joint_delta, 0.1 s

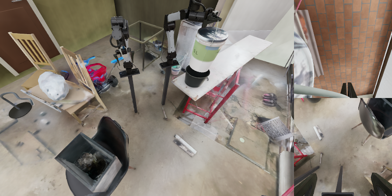R joints -14 76 99 -85 -7 -11, 269 -274 321, 49 0 -87, -1 -100 -1, 92. L joints 6 66 88 -18 -27 -87, 327 342 531, 83 55 7, -5 -5 100, 4. Camera 981 -344 810, -59 18 -79, 31 95 -1

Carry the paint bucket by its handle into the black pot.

R500500500500500500501 L503490480509504498496
